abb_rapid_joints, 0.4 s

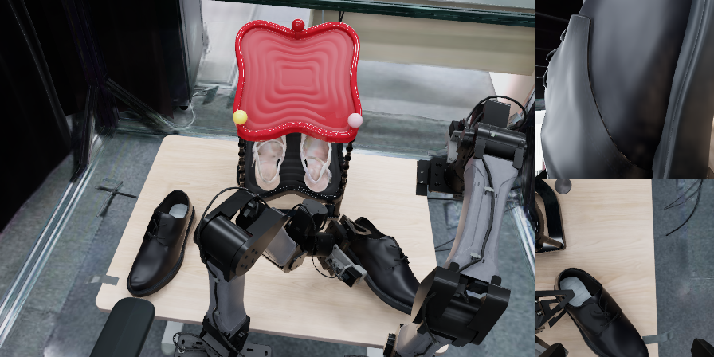R joints -14 78 98 -84 -6 -11, 278 -228 294, 45 2 -89, -1 -100 -3, 92. L joints -32 94 28 38 32 96, 277 -94 69, 34 -84 -42, -31 32 -89, 85. Camera -366 54 974, 68 7 -73, 13 -99 1
T_ROB_R: MoveAbsJ [-14.0,77.7,97.8,-84.0,-6.5,-11.4], vmax, fine, tool0;
T_ROB_R: g_MoveTo 92.0;
T_ROB_L: MoveAbsJ [-32.3,94.4,27.8,38.3,31.9,96.1], vmax, fine, tool0;
T_ROB_L: g_MoveTo 85.0;

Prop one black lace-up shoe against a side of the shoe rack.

T_ROB_R: MoveAbsJ [-12.8,77.4,96.0,-82.4,-7.2,-18.2], vmax, fine, tool0;
T_ROB_R: g_MoveTo 51.3;
T_ROB_L: MoveAbsJ [-31.9,94.1,27.9,37.4,31.7,96.0], vmax, fine, tool0;
T_ROB_L: g_MoveTo 92.0;
